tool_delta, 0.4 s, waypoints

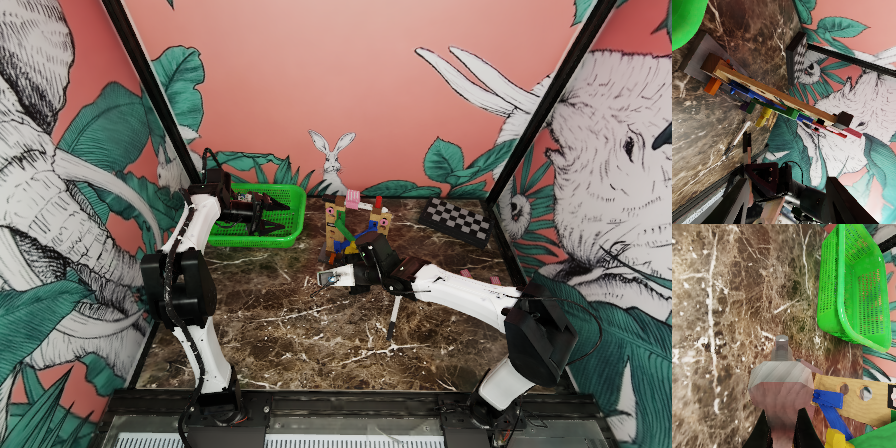R 9 717 424, -65 66 38, -11 -57 81, 13. L -142 626 549, 89 41 22, 30 -87 40, 55. Camera 879, 1 77 64, 100 -1 0

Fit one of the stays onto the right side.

R487420550547460491487 L477421539512487498501
